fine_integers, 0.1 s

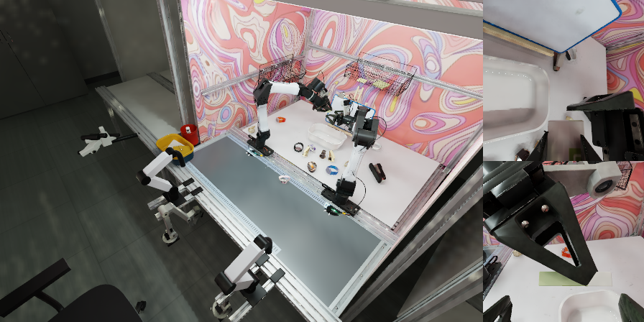R 345 40 250, 4 100 -9, 99 -5 -11, 87. L 359 73 259, 59 -56 -58, 3 -70 71, 24. Camera -926 -566 1037, 49 56 -67, 75 -66 0
34525,4050,25002,-13517,-11688,-11148,8720,35879,7311,25867,22643,3488,7273,2447

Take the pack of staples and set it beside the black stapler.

35400,5064,25598,-13608,-11507,-11692,8720,35879,7311,25866,22638,3486,7278,1870
